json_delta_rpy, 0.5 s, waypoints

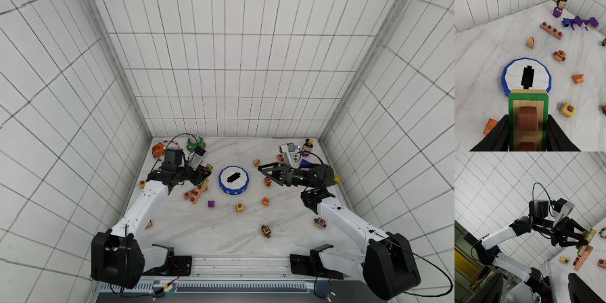R 243 -68 355, 11 98 16, 71 4 -71, 62. L 324 150 229, 49 -65 -58, -71 -68 17, 31. Camera -129 61 893, 65 0 -76, 0 -100 0

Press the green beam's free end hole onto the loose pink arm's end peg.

{"right": {"position": {"x": 0.0, "y": 0.1, "z": 0.1}, "grip": 0.68}, "left": {"position": {"x": -10.7, "y": 113.2, "z": -126.8}, "rotation": {"roll": 32.4, "pitch": 15.9, "yaw": -9.9}, "grip": 0.00}}
